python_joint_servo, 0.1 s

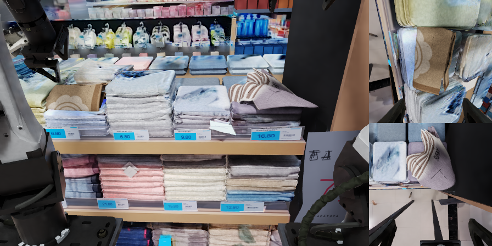R joints 15 77 99 -85 8 13, 272 -180 319, 48 -1 -88, 0 -100 1, 93. L joints 23 83 73 -50 9 -73, 342 345 193, 51 4 -86, 86 6 51, 75. Camera -265 -10 337, 90 8 -44, 7 -100 -3
right.servo_j([0.263, 1.344, 1.729, -1.476, 0.135, 0.226])
right.gripper.move(0.093)
left.servo_j([0.402, 1.453, 1.265, -0.866, 0.162, -1.283])
left.gripper.move(0.075)

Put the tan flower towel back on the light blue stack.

left.servo_j([0.424, 1.520, 1.159, -0.713, 0.214, -1.207])
left.gripper.move(0.074)
